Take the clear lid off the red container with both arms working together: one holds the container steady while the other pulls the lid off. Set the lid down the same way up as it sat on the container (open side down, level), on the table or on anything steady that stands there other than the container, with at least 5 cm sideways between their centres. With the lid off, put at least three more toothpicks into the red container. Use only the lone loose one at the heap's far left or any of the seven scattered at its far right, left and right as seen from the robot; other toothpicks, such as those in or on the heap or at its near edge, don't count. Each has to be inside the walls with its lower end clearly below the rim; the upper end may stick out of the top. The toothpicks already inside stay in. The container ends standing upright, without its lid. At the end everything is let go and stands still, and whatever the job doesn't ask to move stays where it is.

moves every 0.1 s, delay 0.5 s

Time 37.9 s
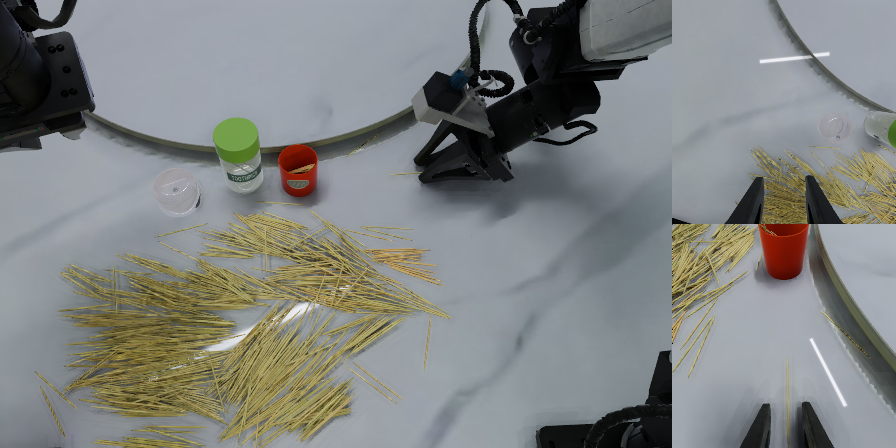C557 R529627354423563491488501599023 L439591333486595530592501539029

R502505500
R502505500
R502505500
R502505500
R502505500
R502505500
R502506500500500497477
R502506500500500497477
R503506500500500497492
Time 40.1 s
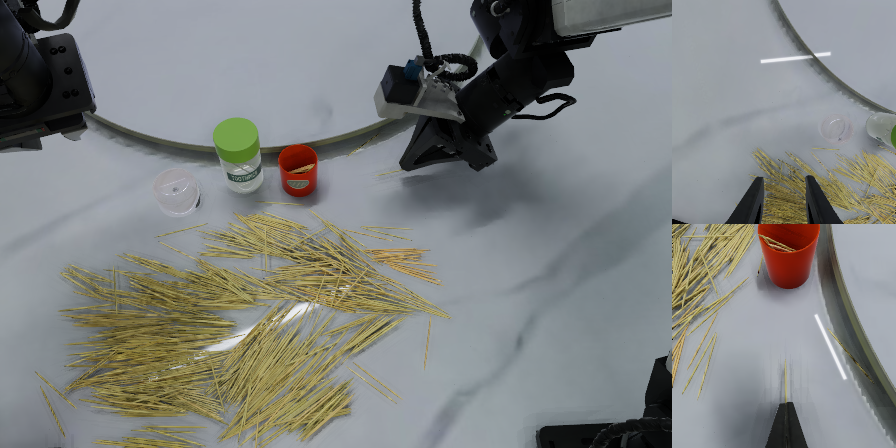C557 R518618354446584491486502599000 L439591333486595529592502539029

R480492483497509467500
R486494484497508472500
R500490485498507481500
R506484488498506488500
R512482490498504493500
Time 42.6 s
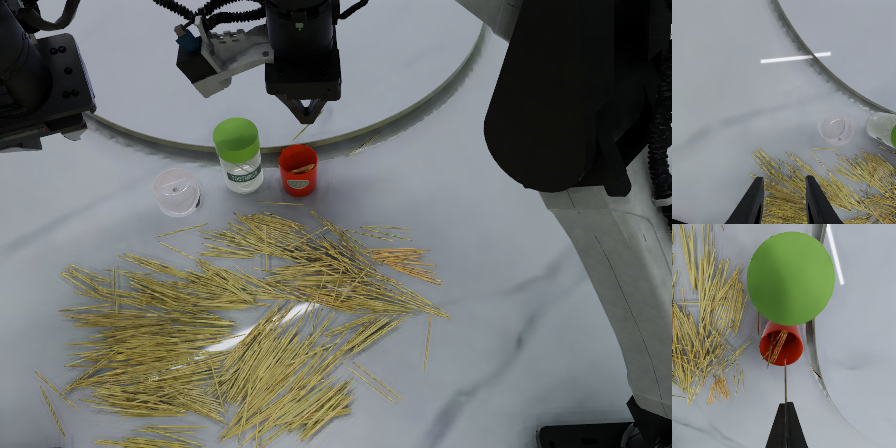C557 R495603351502600499494501600000 L439591333486595529592502539029

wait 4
R500506501
R501510501500500498500
R502519501500500496500
R501524503501500495500
R499527503501500494500
R496527504502499493500
R495526503501499494500
R495529502500499493500
R497528502499500494514
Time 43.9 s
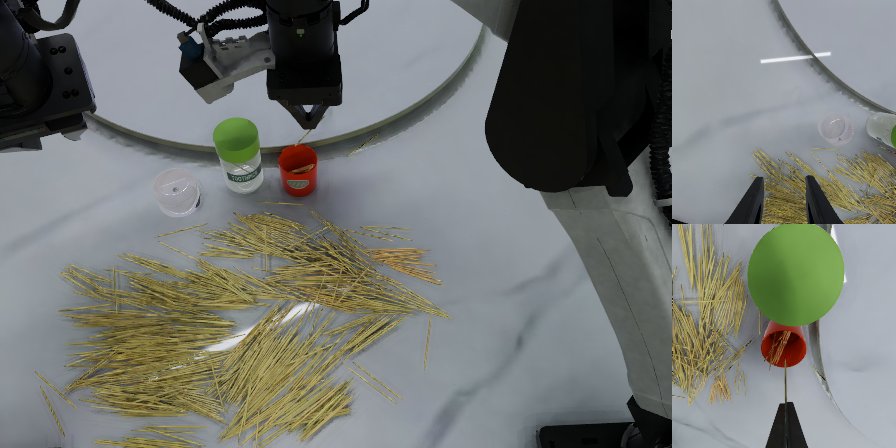C557 R497606350505600498495503600000 L439591333486595529592502539029

R498526503499500495510
R498516503499500497507
R498510502499499497500
R502499502498499502506
R506489502498499507506
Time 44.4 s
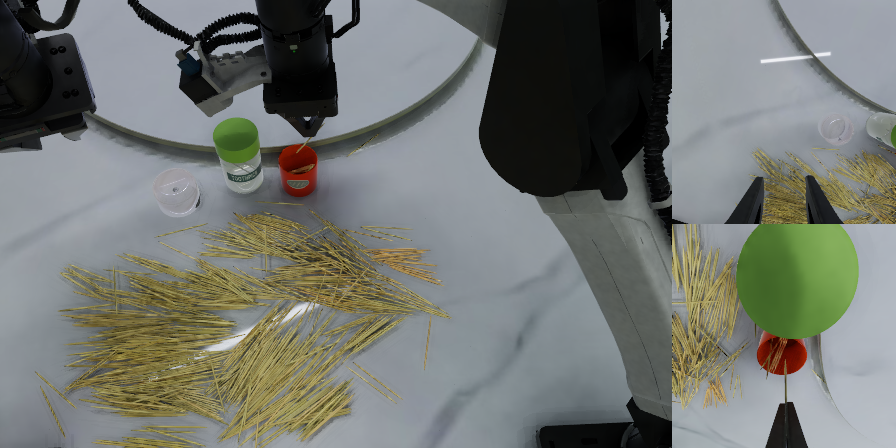C557 R496609350509600500495501600003 L439591333486595529592502539029

R514483500497499515513
R518474501498499524510
R512473505500498526509
R500478508502497524505
R489492506501495517500
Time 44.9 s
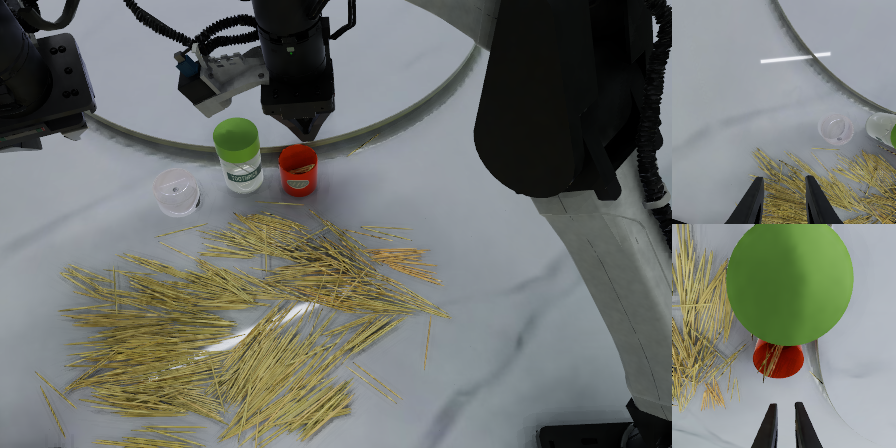C557 R496608351508600500495500600016 L439591333486595529592502539029

R487504502499494510500
R488506501499495506500
R490505500499495505500
R492506500499496504500
R493506500499496503500
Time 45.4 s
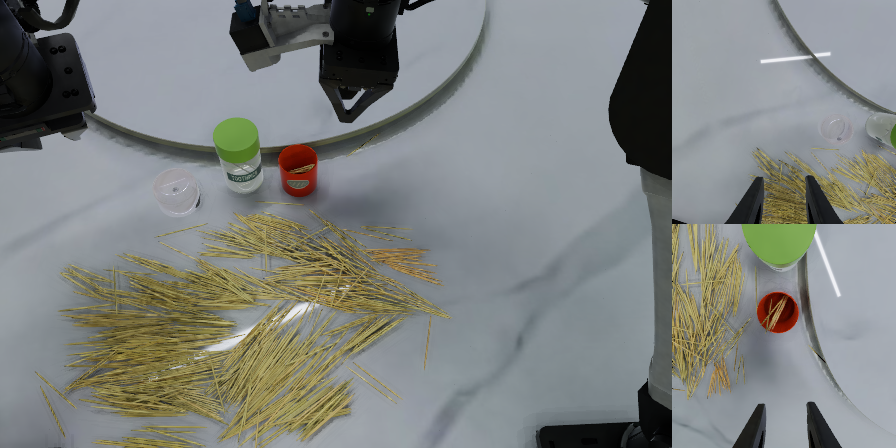C557 R505598351486599500499500600030 L439591333486595529592502539030

R494505500499497502500
R496504500
R498504501
R499504501
R500504500
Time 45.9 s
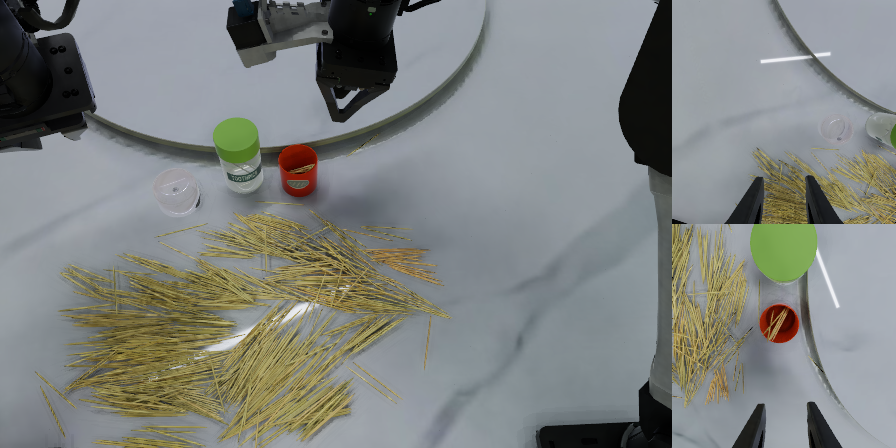C557 R503599351482598499496501600030 L439591333486595529592502539030

R500504500
R500504500
R500504501
R500504501
R500503501
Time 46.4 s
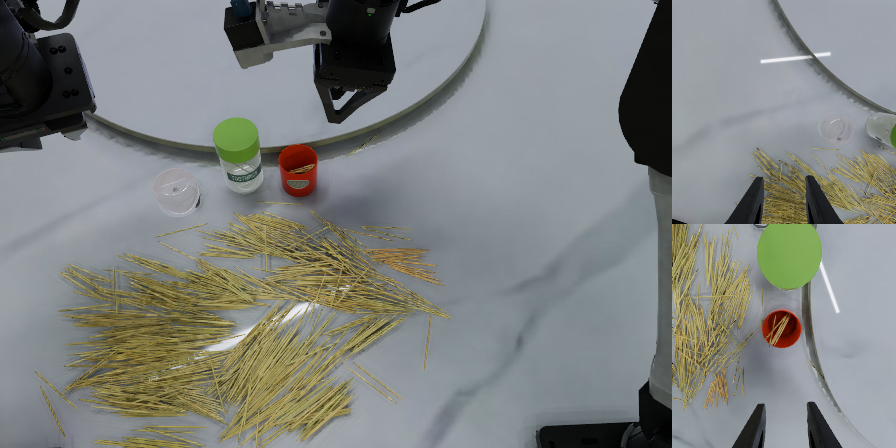C557 R502599351481598498494501600030 L439591333486595529592502539030

hold
R499498501
R500498501
R500498501
R500498502
R500498501
R500498501
R499498501
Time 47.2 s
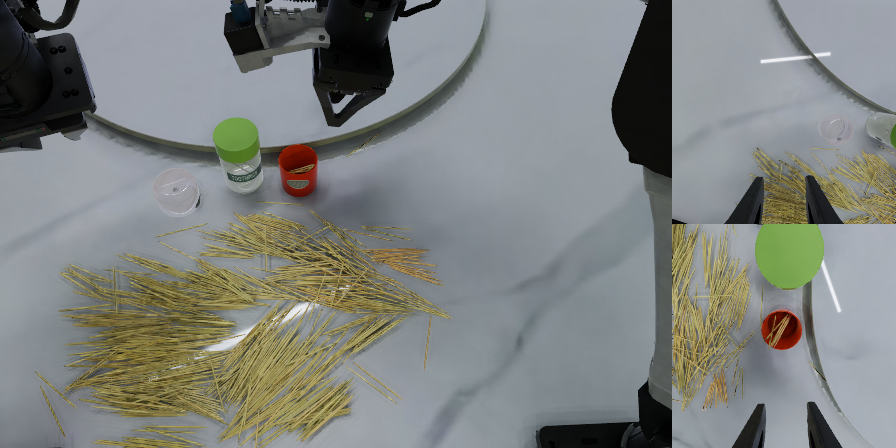C557 R502600351482598497494502600030 L439591333486595529592502539030

R500498501
R500498501
hold
hold
hold
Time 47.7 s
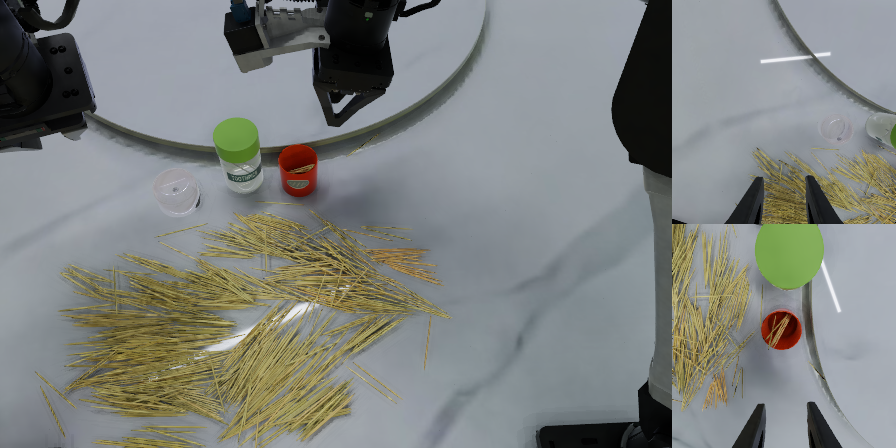C557 R502600351482598497494502600030 L439591333486595529592502539030

hold
hold
hold
hold
hold
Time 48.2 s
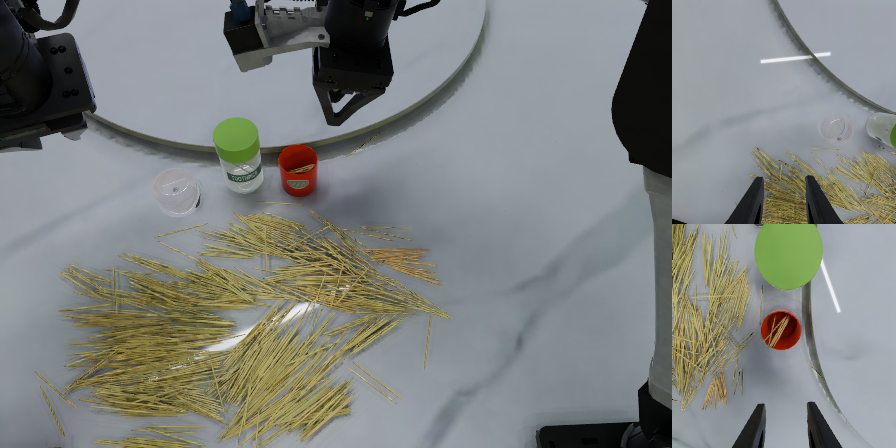C557 R502600351481598498494501600030 L439591333486595529592502539030

done
